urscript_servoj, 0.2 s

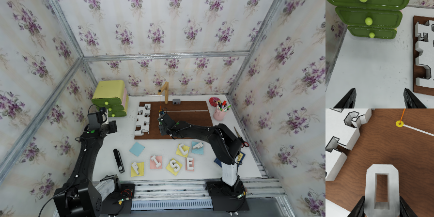R joints 47 112 75 -16 15 19, 367 28 78, 59 25 -77, 39 -92 0, 42. L joints 11 65 51 -32 2 2, 323 361 186, 70 10 -71, 14 -99 0, 67. Camera -124 35 866, 64 0 -77, -2 -100 -2
servoj([0.8150, 1.9617, 1.3097, -0.2743, 0.2601, 0.3372]) # right
rq_move(145) # right
servoj([0.1907, 1.1277, 0.8885, -0.5502, 0.0266, 0.0374]) # left
rq_move(77) # left

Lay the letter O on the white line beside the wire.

servoj([0.7417, 2.0289, 1.4205, -0.3305, 0.2722, 0.3605]) # right
rq_move(161) # right
rq_move(74) # left
